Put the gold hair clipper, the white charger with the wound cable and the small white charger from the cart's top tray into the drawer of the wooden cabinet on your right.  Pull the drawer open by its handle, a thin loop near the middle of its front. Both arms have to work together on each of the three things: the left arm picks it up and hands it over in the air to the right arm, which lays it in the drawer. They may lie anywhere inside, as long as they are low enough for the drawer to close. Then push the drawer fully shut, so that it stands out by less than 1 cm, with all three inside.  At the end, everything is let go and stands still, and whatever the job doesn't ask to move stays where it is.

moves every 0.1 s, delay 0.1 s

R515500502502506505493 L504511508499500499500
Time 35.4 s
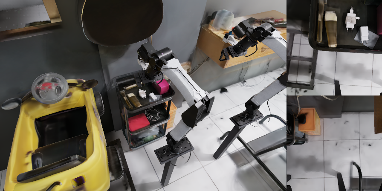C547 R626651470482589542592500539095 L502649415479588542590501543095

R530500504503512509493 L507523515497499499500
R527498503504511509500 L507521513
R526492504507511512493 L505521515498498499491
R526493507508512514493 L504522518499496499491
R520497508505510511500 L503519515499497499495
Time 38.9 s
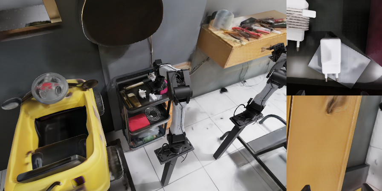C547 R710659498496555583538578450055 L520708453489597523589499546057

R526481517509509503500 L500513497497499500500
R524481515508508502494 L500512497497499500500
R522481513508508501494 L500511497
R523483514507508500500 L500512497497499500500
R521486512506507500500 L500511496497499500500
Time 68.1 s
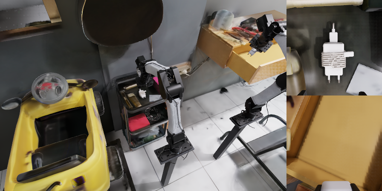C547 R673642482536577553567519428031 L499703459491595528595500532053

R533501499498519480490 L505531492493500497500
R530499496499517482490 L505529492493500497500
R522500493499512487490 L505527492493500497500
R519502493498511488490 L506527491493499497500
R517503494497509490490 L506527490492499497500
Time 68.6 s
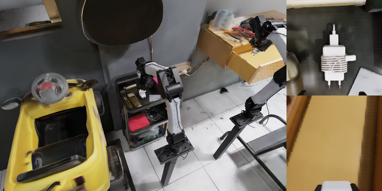C547 R681642484555569547557509419031 L498705460490595529595500532053

R516505495496509490490 L506528490492499497500
R516506496496509490490 L506528490492499497500
R517505495496510490490 L507528490492499497500
R517505494497510490490 L507528490492499497500
R514504493497508492490 L507527489492499497500
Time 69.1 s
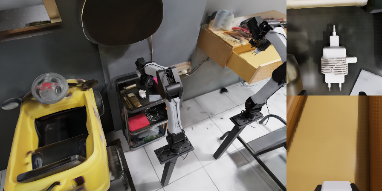C547 R684642486565564542552503414031 L498706460490595529595500532053

R511504491497506493490 L506526489492499497500
R509504491497505495490 L506525488492499497500
R508504491497504496490 L506525489493499496500
R507505491496504496490 L507525488493499496500
R507505491496503496490 L506521490493499497500
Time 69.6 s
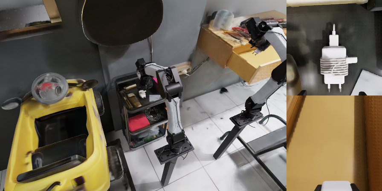C547 R685642486568562540549502413031 L499710459491596526595500532053

R506504492496503497490 L504512494496500498500
R505503493497502498490 L502503497
R503501495 L501499498
R502501497 L501499498
R501500498 L501499498
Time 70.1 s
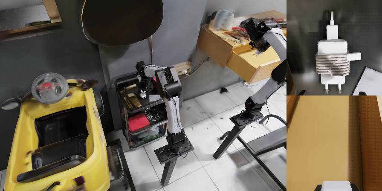C547 R687643484570561537547498412031 L500713458492597523595500532053

L501499498
hold
hold
hold
hold
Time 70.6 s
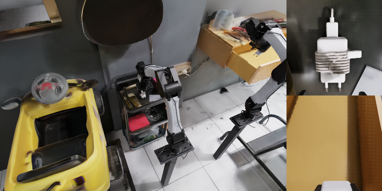C547 R687643484571561536547498412030 L500714457493597522595500532053

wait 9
R505513502498500504490 L499502501
R511527505496501508490 L499505501
R514540508495500512490 L499508502
R506533511496498511490 L498507503
R503533514497496512490 L498508504
R504534516498496513490 L497510505
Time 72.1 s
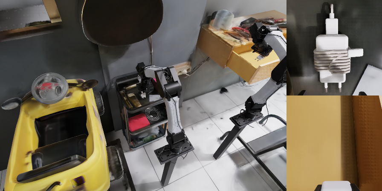C547 R693654484567569529543496410030 L500715456493597521595500532053

R508543516496497515490 L497512504
R505534514497497512490 L497511504
R503536517497496512490 L497514504500499500500
R504539518496496513490 L498516504
R506542517495497513490 L498518503
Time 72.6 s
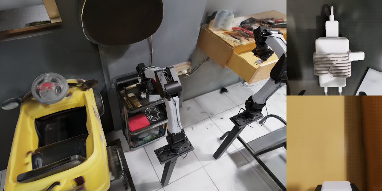C547 R699666485557579523541497409030 L500716457492597523595500532053

R503535516496496511490 L498519502
R500530515498495510490 L498520502
R500525513499496509490 L498519502
R501524512498497509490 L498519502
R500523511498497508490 L498518501
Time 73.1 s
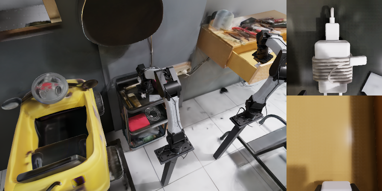C547 R702676488549585519540498408030 L500718457492597523595500533053

R498521510498496507490 L498518501
R498518509499496506490 L499517501
R498517509499497505490 L499517501
R498517508498497505490 L499517501
R498518508498497505490 L499517501
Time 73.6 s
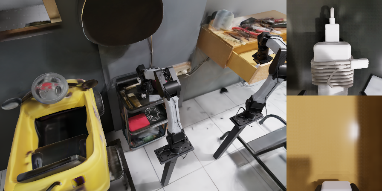C547 R703680489545588518541498409030 L500719458492597524595500533053

R498516507498497505490 L499516501
R497513506499497504490 L499516500
R497511505499497504490 L499515500
R496510505499497503490 L499515500
R496509505499498503490 L499512500
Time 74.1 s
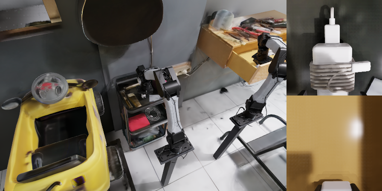C547 R704682489543589518541498409030 L500722458492597523595500533053

R496509505499498503490 L499507500
R496509505499498503490
R497508504499498502490
R497505503
R498502501
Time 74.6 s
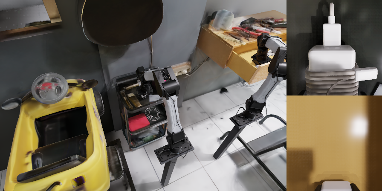C547 R703684490541590517542498409030 L500724458493597522595500533053

hold
hold
hold
R500500500500500500520 L500499500500500500460
R500500500500500500520 L500499500500500500460
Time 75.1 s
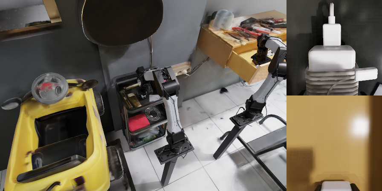C547 R703684491541590518542499409032 L500724458492597522595500533036

R500500500500500500518 L501499500500500500465
L501499500500500500470
L500499500500500500470
L500499500500500500470
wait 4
R494484496502499496500 L501485497
R488467494504499491500 L502470495
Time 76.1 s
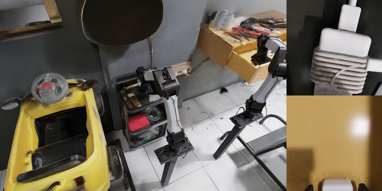C547 R703684491541590518542499409049 L500724457492597521594500533032

R482449490507499486500 L502451495502500497490
R480434486510500482500 L501433499506499494490
R482424484512501480500 L505422503510500488490
R483422481512502478500 L510421501511499482490
R483428478511502481500 L525433498510500477490
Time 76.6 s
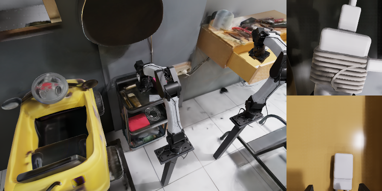C547 R692664490554578531550500413049 L500705458500597526593491534030

R484434476509502483500 L539443497509501474471
R486447475508501489500 L547450497509502473471
R487457476507499495500 L547451499510501474471
R492470478505499498500 L538455501510501479490
R491478480504496504505 L538454503511501480490
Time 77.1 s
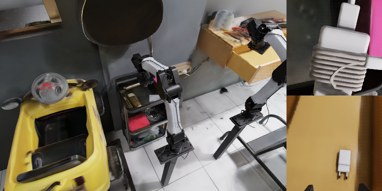C547 R683647485559569541555502416049 L511691457527591532586462534030

R487483482503493508505 L539452504512500479490
R486487485503493509500 L534456504511500482490
R481489486503489512500 L539455505512501481490
R477491486502487515500 L543454506512501480490
R480492487501488513500 L538459505511501482490
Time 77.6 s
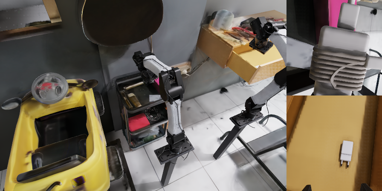C547 R678644481547574548561511422053 L522682458544581539575443533030

R478491487502487515506 L541460505512501481490
R476492487502486516506 L543463505512501479490
R480492488502487514500 L538468505511501481490
R479491487502487515500 L540465507513501480490
R477491487502486516500 L542463508514501479490
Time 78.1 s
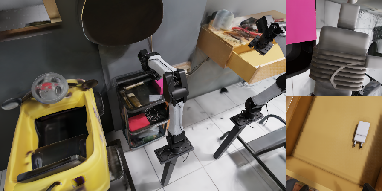C547 R670644478526580553569523432059 L535674459559567545561426530030

R479491489502488514500 L537466507513501482490
R478490488503486515506 L540463509514501481490
R476490487503485517506 L541462510516501480490
R479490488503487515500 L536466508514501482490
R475491488503486515500 L538461509516501481490
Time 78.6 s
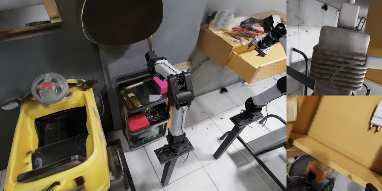C547 R664642474503583556572537442064 L549670460570550551543413526030

R471492488503484517500 L539458512517501480490
R476494490502487514500 L534461509516502483490
R473496490502486515500 L536457510517502482490
R469497491502484517500 L537454510518501480490
R474497493502487515500 L533457506517502483490
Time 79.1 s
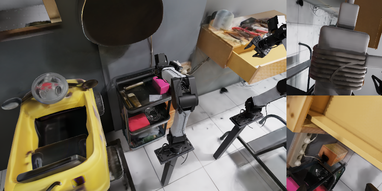C547 R655643471480581555573550452064 L562667464577531556522405522030

R470495495504486516505 L536453506519502482490
R466493497506485517505 L536448507521501481490
R470493498506487515500 L531454504519500484490
R466493499506486517500 L519460503516500489490
R461493501507484519500 L504469504513498494490
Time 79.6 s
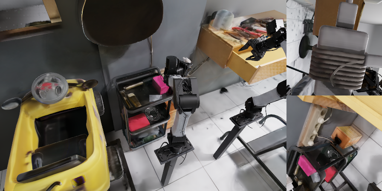C547 R646645470459576550568562461068 L577659465582509556502401512029

R454496501506481522500 L499478504511498497490
R449495501507481524500 L499485502508499499490
R448492502507481525500 L499489501507499500490
R448490502508481525500 L499490501507499501490
R449487503508482526500 L499492501506499501490
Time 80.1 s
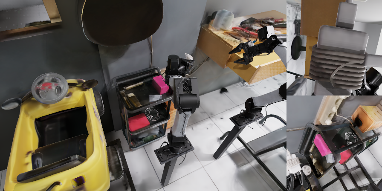C547 R630650470432563538558578475068 L576655466582504557499400507029

R449487503508482526500 L499494500505499501490
R450486502508482527500 L500496500504500501490
R450484502508481527500 L500498499
R451483502508481527500
R451483502508481527500
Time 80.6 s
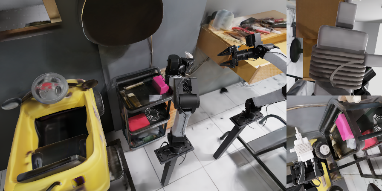C547 R612655471412541523539591485068 L576653466582501558500400503029

R454483501508482526500
R460481501508484524500
R467477500509486522500
R478475499509490517500
R482476497508491514500
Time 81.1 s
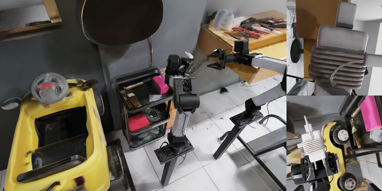C547 R598658472402519508518598490068 L576653466582501558500400502029

R484478496508491513500
R484484495506491511500
R486489495504492509500
R488488495505493509500
R489487495505494509500
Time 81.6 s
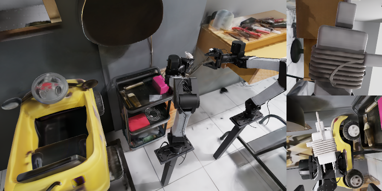C547 R593656473400509502509599494068 L576653466582501558500400502029

R489489494505494508500
R490489494504494507500
R493488494504495506500
R496489495504496505500
R498490494504497504500
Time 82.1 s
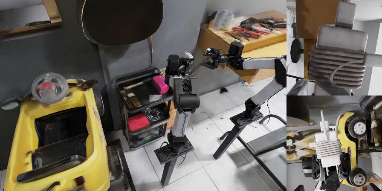C547 R590655473400504499504600495068 L576654466582501558500400502029

R498492494503497503500
R498493495502497502500
R498494495502497502500
R498495496502498501500
R499496497
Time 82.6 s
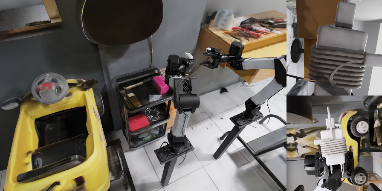C547 R589654472400501497501600497068 L576654466582502558500400503029

R500497499
R500497500
R500497500
R500497500
R500497500
R500497500
R500497500
R500498500
R500497500
R500497500
R500498500
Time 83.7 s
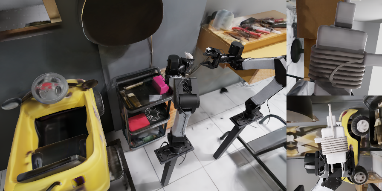C547 R589653472400501496502600498068 L576654466582502558500400503029

hold
hold
hold
R488501509503500502500
R477502518507500503500
R470504525509500504500
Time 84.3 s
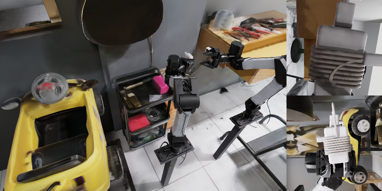C547 R586652472400500494500600500068 L576654466582502558500400503029

R475505525508501503500
R478502516507502503500
R480498508505502503500
R480498505504502502500
R483501506502503501500
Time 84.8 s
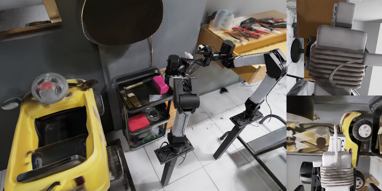C547 R577653476400499493498600507068 L576654466582502558500400503029

R486504507501503501500
R488506507
R488507507
R489505507
R489504507
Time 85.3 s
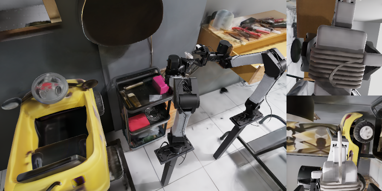C547 R572653476400498494498600507068 L576654466582502558500400503029

R490504507
R493506507
R496507506
R498507506
R498506506
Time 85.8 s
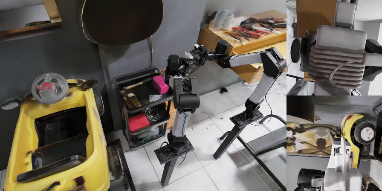C547 R570652477400498494497600508068 L576654466582502558500400503029

R498506506
R498507505
R498505505
R499503503
hold
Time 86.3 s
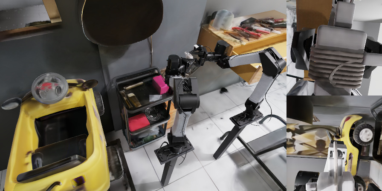C547 R570654478400498495498600507068 L576654466582502558500400503029

hold
hold
hold
hold
hold
R500501500499500499460
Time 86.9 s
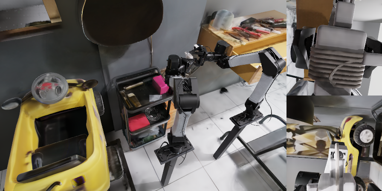C547 R570653478400498495497600508068 L576654466582502558500400503029

R500501500499500499460
R500501500499500499460
R500501500500500499460
R500501500500500499460
R500501500500500500460
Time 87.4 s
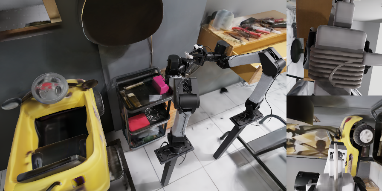C547 R570654478400498495497600508043 L576654466582502558500400502029

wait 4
L500500500499500500522
L500500500499500500522
L500500500499500500520
hold
hold
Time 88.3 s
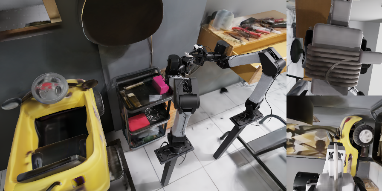C547 R570654478400498496498600508043 L576653466582502558500400502050

hold
L497500499
R501500500 L494500497
R510500503 L482500489
R518500506 L473501480
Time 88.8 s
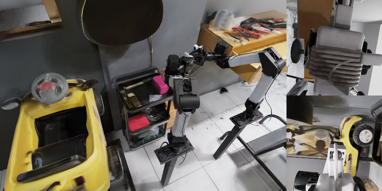C547 R570654478400498496498600508043 L574653466581502559500400503050

R518499505 L477503479500501501500
R529496503501502496490 L477507480497503506500
R537491497503504493490 L476512481494504511500
R536489494503504493490 L479514483494504511500
R539489490504506490490 L477514484494503513500
